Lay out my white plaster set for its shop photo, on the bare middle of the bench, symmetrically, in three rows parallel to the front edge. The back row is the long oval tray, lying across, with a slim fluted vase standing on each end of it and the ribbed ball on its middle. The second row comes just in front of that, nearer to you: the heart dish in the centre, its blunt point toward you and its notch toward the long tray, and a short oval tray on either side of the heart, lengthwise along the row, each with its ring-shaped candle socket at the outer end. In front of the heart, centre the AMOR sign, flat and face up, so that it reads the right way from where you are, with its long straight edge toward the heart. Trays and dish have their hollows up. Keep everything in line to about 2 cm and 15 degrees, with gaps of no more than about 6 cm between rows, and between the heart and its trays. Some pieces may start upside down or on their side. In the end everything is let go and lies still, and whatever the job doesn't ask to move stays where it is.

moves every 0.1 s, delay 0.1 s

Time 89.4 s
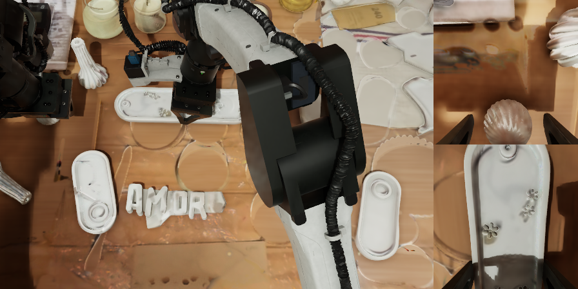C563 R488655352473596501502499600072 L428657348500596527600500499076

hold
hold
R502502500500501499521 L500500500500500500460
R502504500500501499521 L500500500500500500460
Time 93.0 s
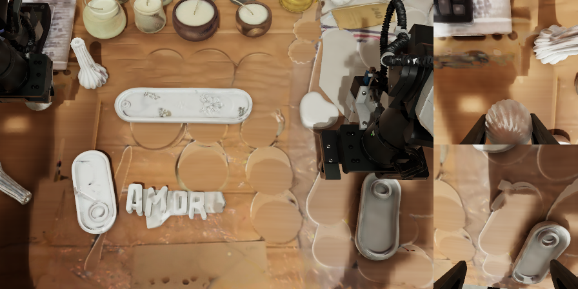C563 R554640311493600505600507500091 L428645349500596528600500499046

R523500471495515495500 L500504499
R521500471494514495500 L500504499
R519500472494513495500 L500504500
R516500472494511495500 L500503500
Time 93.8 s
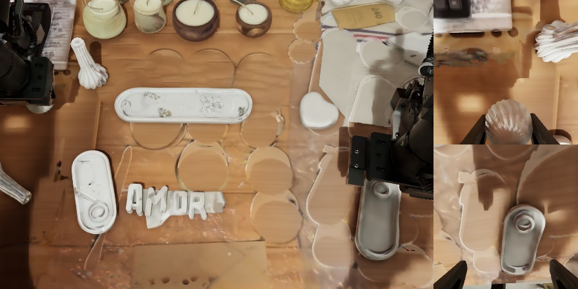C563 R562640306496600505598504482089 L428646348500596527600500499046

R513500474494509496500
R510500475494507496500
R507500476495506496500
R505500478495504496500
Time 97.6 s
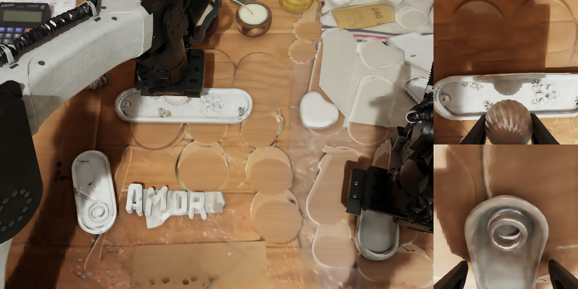C563 R566656300500600500597500474088 L486648352501597525600500496046

L503505505502496501490
L502503506503497501490
L501505505502497501490
L500509503501497501490
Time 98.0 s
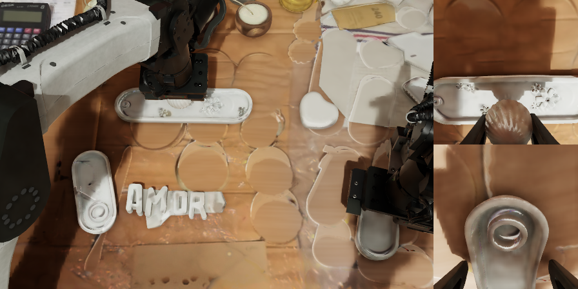C563 R566656300500600500597500474088 L487650353501597526600500497046

L500512501501497502490
L499513500500497502490
L499511500500498502490
L499507500
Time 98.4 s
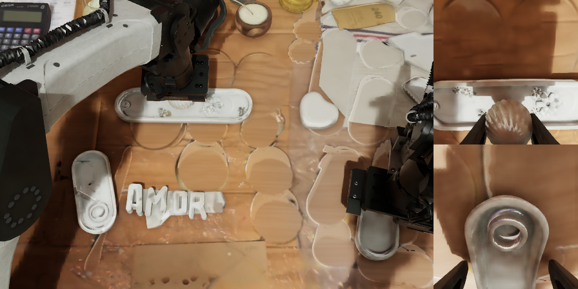C563 R566656300500600500597500474088 L487652353501596527600499497046

L499505499
L499505499
L498505498500498502490
L498504498
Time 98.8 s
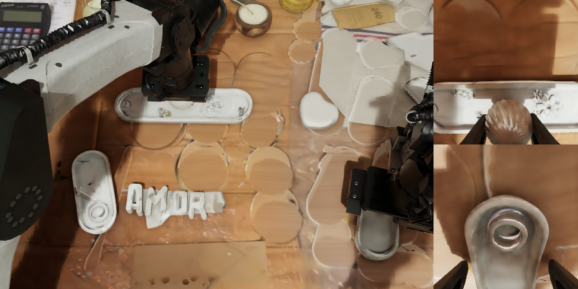C563 R566656300500600500597500474088 L487652354501596527600500498046

L499503499
hold
hold
hold
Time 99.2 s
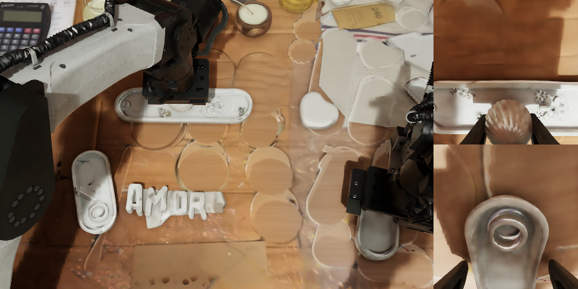C563 R566656300500600500597500474088 L486654353499596527600501499046

hold
L501498500
L500498501
L500498501
hold
hold
L501498501
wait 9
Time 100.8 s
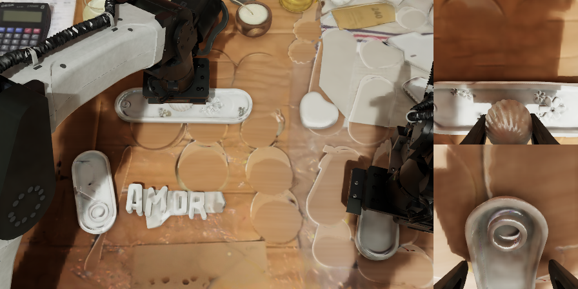C563 R566655300500600500597500474088 L487653353499596527600501499046

hold
hold
R500500500500500500460 L499504499
R500500499500500500460 L500507499
R500500500500500500476 L500510499
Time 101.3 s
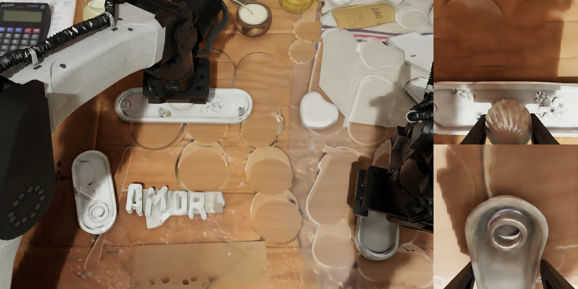C563 R566655300500600500597500474065 L487653353499596527600501499046

R500500500500500500485 L500513499
R500500500500500500485 L500512499499500500522
R500500500500501500485 L499512498499500500522
L499511497499500501516
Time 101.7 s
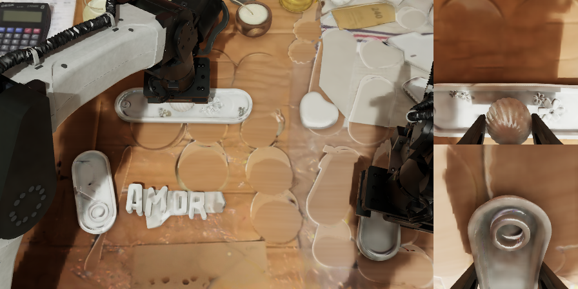C563 R566655300500600500597500474061 L487654354500596528600501499058

L499511497
L498511497
L498511497
R500496499 L498511496
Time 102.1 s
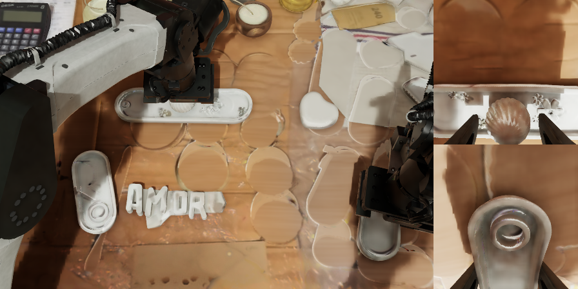C563 R566655300500600500597500474061 L487654354500596528600500499066

R500491500 L498509496
R500481500 L498499497
R500472501 L499488499
R500470500 L499472500
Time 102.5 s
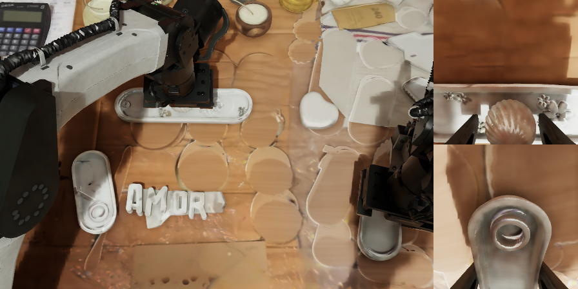C563 R566653300499600498597500474061 L487656353499596527600501499066

R500469498 L499457499
R499476497 L500458500
R499483497 L492459489499498499500
R499489498 L482461475496497500500
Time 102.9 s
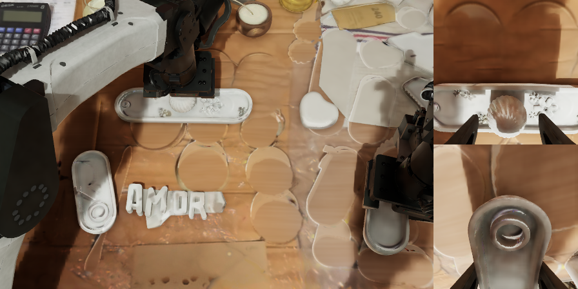C563 R566648300499600498597500474061 L487651355499596528600501499066

R500490499 L479458471496496499500
R500490501503500499490 L474460465496494498508
R500490502504500499490 L471466462496493497508
R501491502503500499490 L466476458494492497500
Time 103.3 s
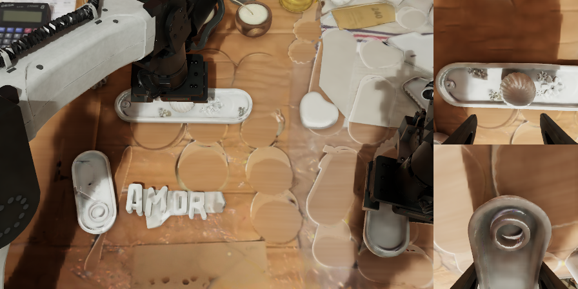C563 R566647299499600497597500474061 L483646347497597523600503501071

R501494502 L473480469495493497500
R500498501 L476483469495493495505
L477484467495493495505
L473486460494492494500
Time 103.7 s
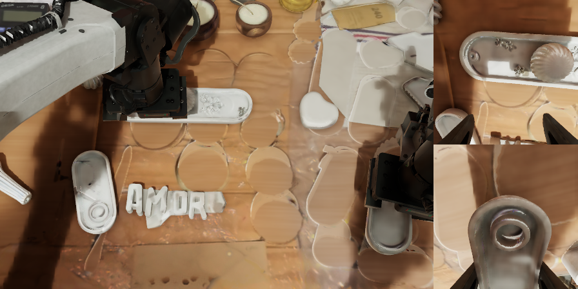C563 R566645300500600499597500474061 L474646337493598517600506507076

L479482471497493494500
L480482471498492493505
L479484469497492493505
L477487464496492494500
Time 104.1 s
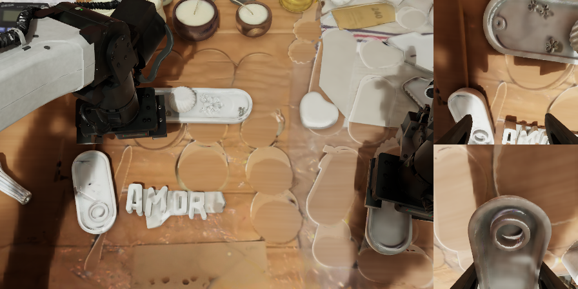C563 R566645300500600499597500474061 L466646328493599510599506513081

L482486473498493494500
L486486476498494494500
L488487478498495494500
L488488479498495494500
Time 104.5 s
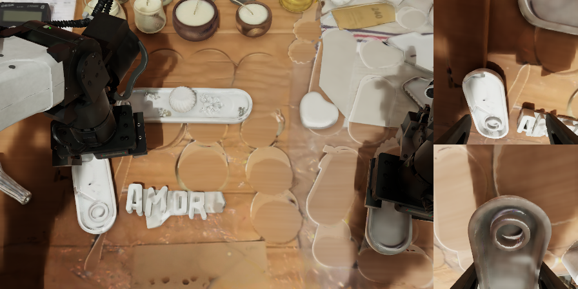C563 R566645300500600499597500474061 L459646320493600506598506518082

L490487481498495494500
L492486483499496494500
L495486486499496494500
L496487486499497495505
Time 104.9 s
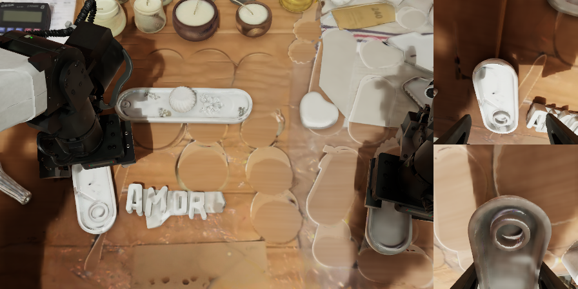C563 R566645300500600499597500474061 L456647316494600503598506521082

L496487487499497495505
L495488485499497495500
L494487485499496495500
L495487486499496495500
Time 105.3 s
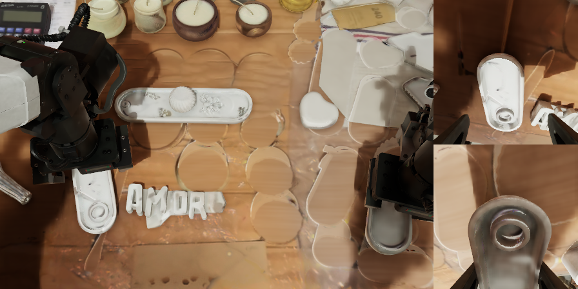C563 R566645300500600499597500474061 L454647314494600502597505522086

L497486489500497495500
L499487490500498495500
L499487491500498495500
L500487492500498495500
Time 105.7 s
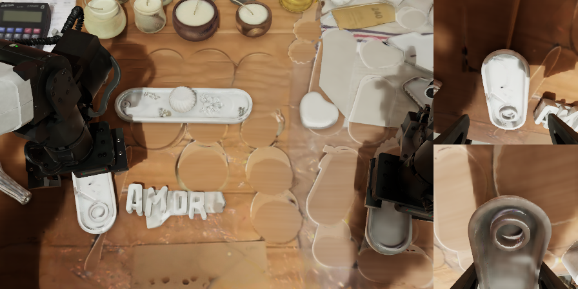C563 R566645300500600499597500474061 L453647312494600502597505523086

L500487493500498495500
L500487493500498495500
L500488493499498496500
L500493492
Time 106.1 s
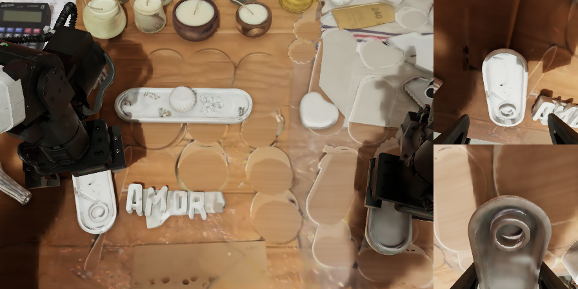C563 R566645300500600499597500474061 L453645312497600503597502525086

L500498494
L500500497
hold
hold
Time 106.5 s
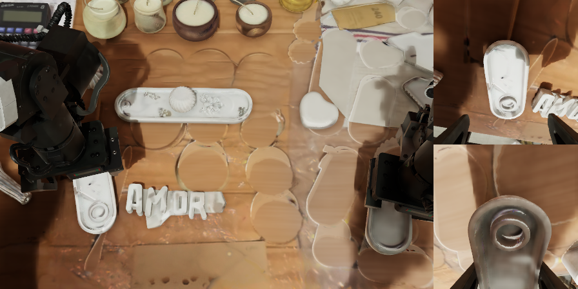C563 R566645300500600499597500474061 L453644310499600501597501525086

hold
L500499502
L500499502
L500500502
L500500502
L500500502
L500499502
L500499502
hold
L500499502
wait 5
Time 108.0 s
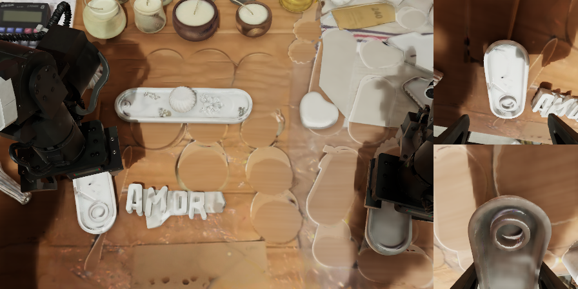C563 R566645299500600499597500474061 L453643310499600501597501526086

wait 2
R495499504501504500490 L500507500
R490499506501508500490 L500512500
R481499511501516500490 L500524501500499500500
R474498516501521500490 L499534501
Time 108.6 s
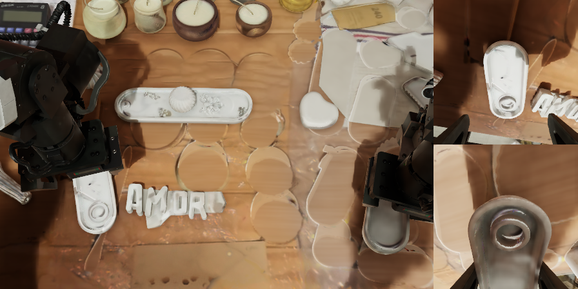C563 R564645300500600499595500469061 L453644311499600502597500526086

R470497519501526500490 L499541499499498501500
R471496521501529500490 L499541499
R471495523501531500490 L500535502
R471496525501532500490 L500530502
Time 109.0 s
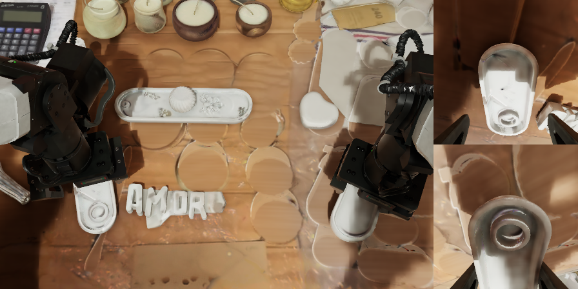C563 R555644304500600500587500450061 L453652310499600500596501527086

R470497524500532501490 L500522502
R470498522499532501490 L500517500
R471498522499532501490 L499513498
R470498521498532501490 L499512496
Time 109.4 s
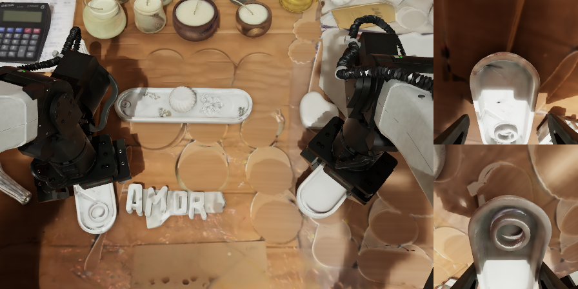C563 R545643311500600502570502428061 L454656312499600502596500527086

R469499520498532501490 L498513495
R469499519497532501490 L498513494
R469499517497532501490 L499510495
R469500517496532501490 L499506498
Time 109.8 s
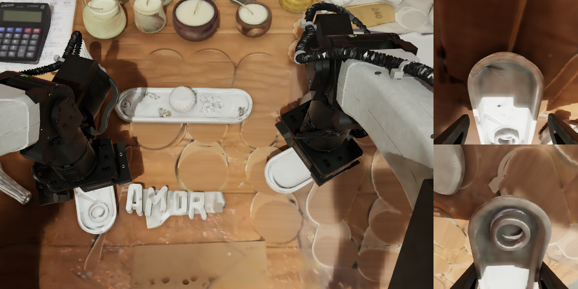C563 R535642318499600504547504412061 L453658311499600501596501528086

R469503516496532501490 L500502500
R468507515496532501490
R474515511495527500490
R480520508495522500490
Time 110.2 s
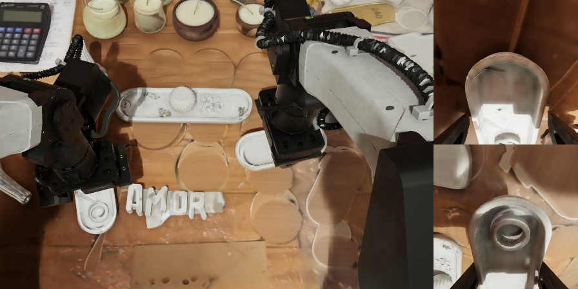C563 R526643324498600504520504402061 L453659311499600501596501528086

R486522508496517500490
R489518509498512500490
R491516509500507500490
R493516507500504500490
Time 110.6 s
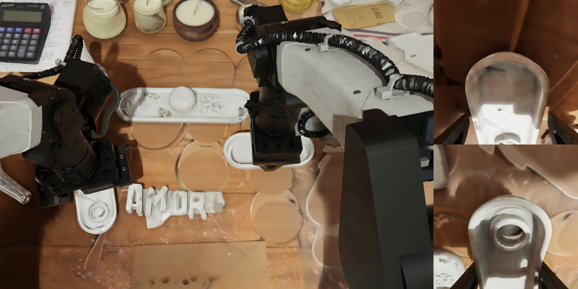C563 R522648325499600501503501400061 L453659311499600501596501528086

R495517505
R496519502
R497519498496500499490
R498520497496499499490
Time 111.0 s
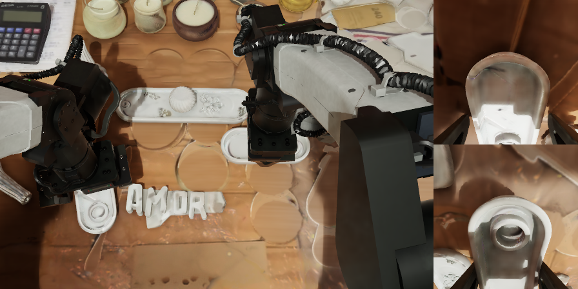C563 R521649328498600504500504400061 L453659311499600501596501528086

R498520497496499499490
R498521497496499499490
R497518497496499499490
R498516497496499499490
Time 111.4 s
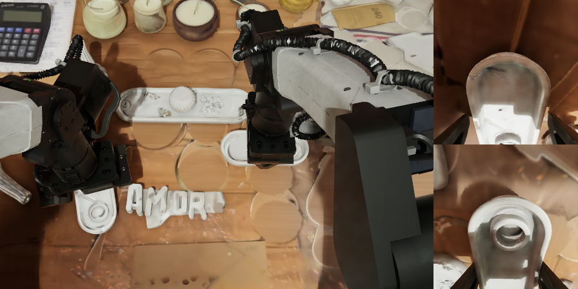C563 R521651328498600504500504400061 L453659311499600501596501528086

R498513496496499499490
R498513496496499499490
R498513495496499499490
R498513495496499499490
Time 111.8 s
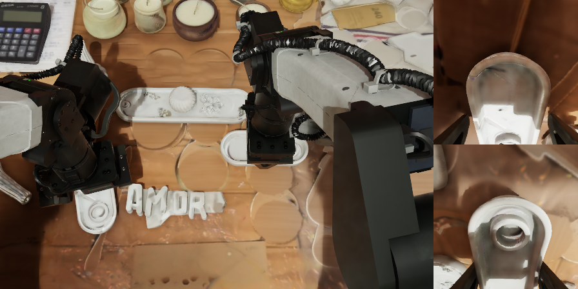C563 R521652328498600504500504400061 L453659311499600501596501528086

R498511496496499499490
R499506497
hold
hold
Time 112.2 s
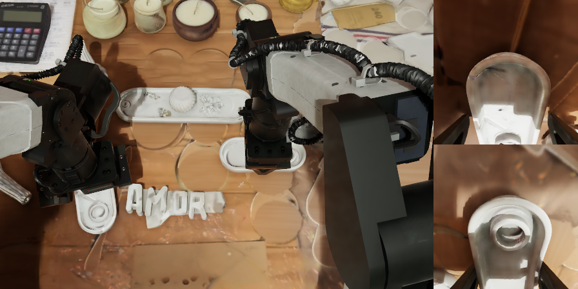C563 R521655327499600500501500400061 L453659311499600501596501528086

hold
R500499500500500500521 L500500500500500500460
R500499500500500500521 L500500500500500500460
R500499500500500500516 L500500500500500500478
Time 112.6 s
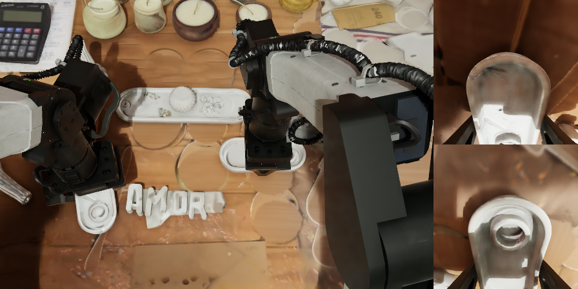C563 R521655327499600500501500400072 L453659311498600501596501528065

L500500500500500499484
R500493500 L500500500500500499484
R500486500 L501500500500500499484
R500473500 L501495500
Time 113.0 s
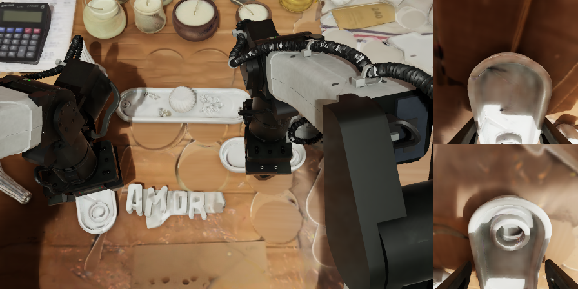C563 R521655327499600500501500400080 L453659311498600501596501528062

R500460501500499500500 L501490500
R504456504501492500500 L501481500
R510457504501485500500 L501471500
R515465504501478500500 L501465500
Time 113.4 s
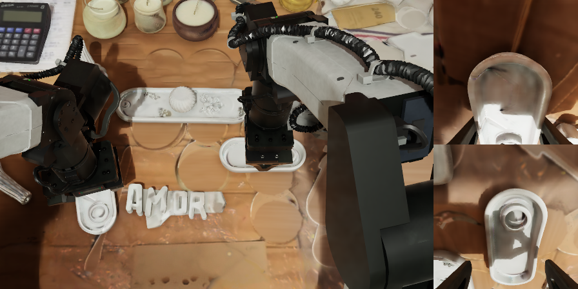C563 R520648329499600500504500400080 L453658310498600500596502528062

R518471505501474499500 L502461505503500499490
R521478508501473500500 L503467507504500498490
R520482509501472500500 L503475506504500498490
R520486510501471499506 L502481505504500498490
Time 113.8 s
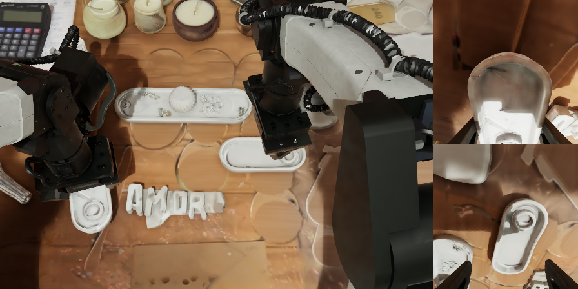C563 R524643331499600500525500403080 L452653309497600498596503528062

R519491510500470499506 L503483506504500498490
R519495511500470499500 L503483507505500498490
R519498511499470499500 L503483508505500498490
R520500511499470499500 L503485508505500498490
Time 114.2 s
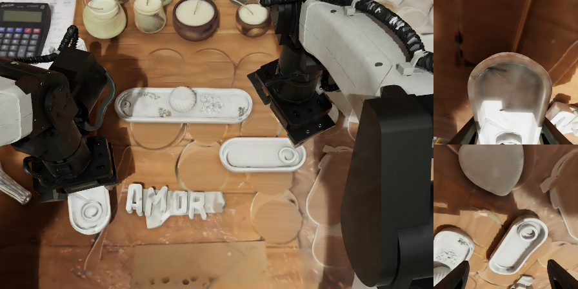C563 R529640334499600502550502413085 L452652309497600498596503528062

R519499512499470499500 L503489506503500498490
R519498512499470499500 L502496502
R519498513499470499500
R519499512499470499505
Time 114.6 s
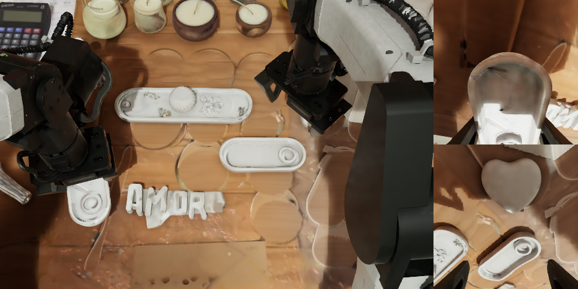C563 R534640337499600501571501430085 L453648311498600502596501528062

R519499511499470499505
R519499511499470499500
R520499512499470499500
R520499512499470499500
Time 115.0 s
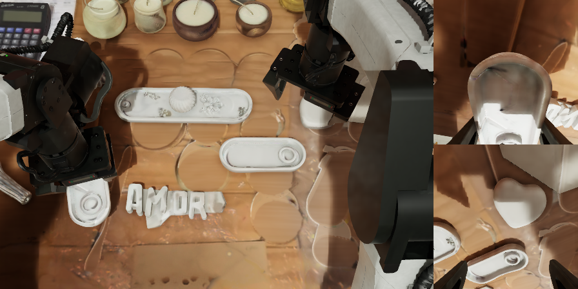C563 R538640341500600501587501451089 L453648311498600501596501528062

R519500511499471499500
R515500508499478499500
R514500507499480499505
R513499506499483500505
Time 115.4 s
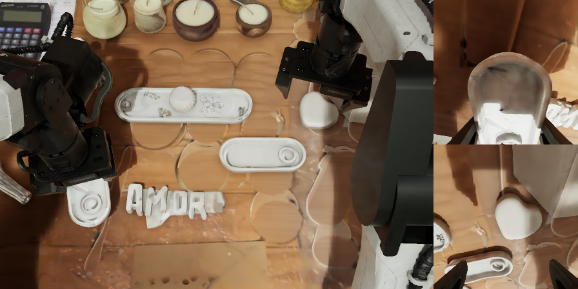C563 R542640344500600501596500474090 L453648310498600501596501528062

R514499507499483500500
R514499507500486500500
R513500506500486500500
R512500506499486499500
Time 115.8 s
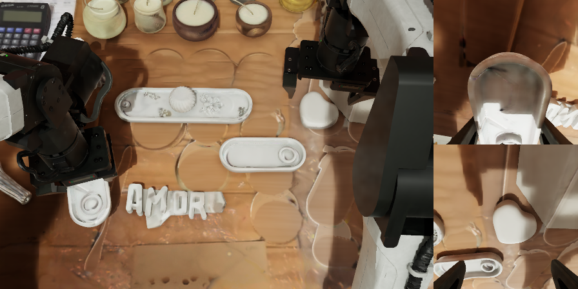C563 R545640345500600501599500488093 L453648310499600501596501528062

R511500506499487499500
R510500505500491500500
R509501502499495500500
R508500501499497500500
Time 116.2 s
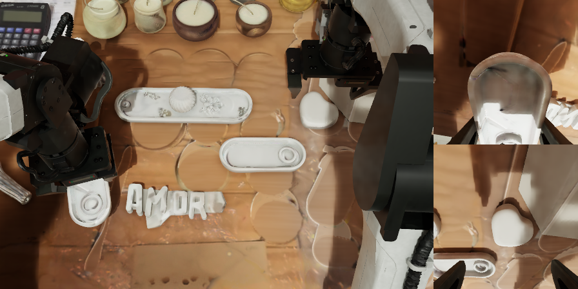C563 R546640347500600501600500498093 L453648310499600501596501528062

R507500501
R507500502
R507500502
R506500502
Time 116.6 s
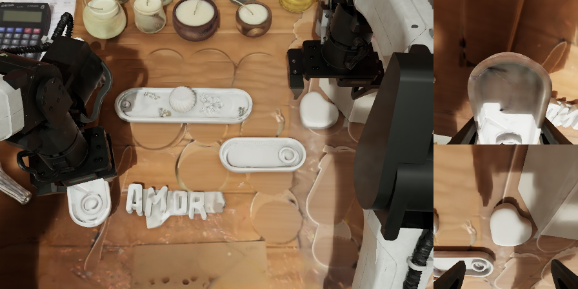C563 R547640347500600500600500500093 L453648310499600501596501528062

R504500500
R501500500
hold
hold
